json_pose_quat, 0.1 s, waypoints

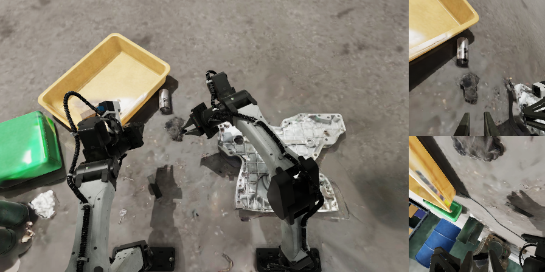R 385 95 164, -8 74 -67, -72 -50 -48, 16. L 375 239 207, 77 -28 -58, 5 -87 49, 15. Camera 63 36 885, 38 0 -92, 1 -100 0
{"right": {"position": [0.385, 0.095, 0.164], "rotation": [0.359, -0.846, 0.345, 0.191], "gripper": 0.016}, "left": {"position": [0.375, 0.239, 0.207], "rotation": [0.219, 0.879, 0.131, 0.403], "gripper": 0.015}}

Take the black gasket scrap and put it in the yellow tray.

{"right": {"position": [0.390, 0.132, 0.169], "rotation": [0.416, -0.831, 0.307, 0.207], "gripper": 0.000}, "left": {"position": [0.359, 0.216, 0.202], "rotation": [0.212, 0.888, 0.153, 0.379], "gripper": 0.014}}
